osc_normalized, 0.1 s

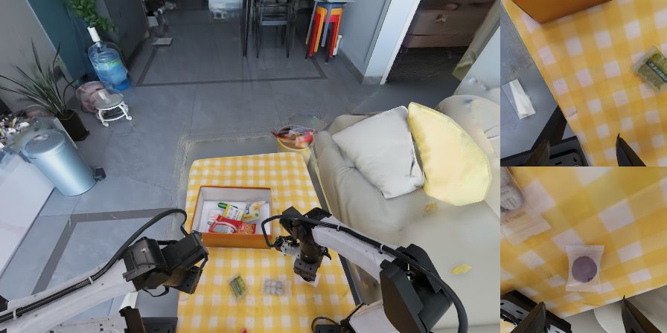R 175 -209 79, -9 -16 -98, 88 -48 0, 63. L 130 160 143, 24 -8 -97, -33 -95 0, 55. Camera -104 -21 859, 68 0 -73, 0 -100 0

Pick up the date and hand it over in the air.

[-0.025, -0.032, -0.069, -0.011, 0.026, -0.006, -0.36, 0.000, 0.000, 0.000, 0.000, 0.000, 0.000, -0.20]
